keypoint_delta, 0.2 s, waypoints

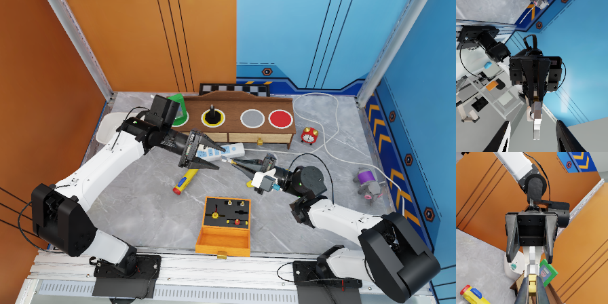R 13 612 354, -93 -24 27, 36 -64 68, 7. L -36 601 364, 93 24 -29, 37 -64 67, 47. Camera 905, -1 84 54, 100 2 0

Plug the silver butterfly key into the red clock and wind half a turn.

R500500500503495505497505495 L508500499498502500502497506
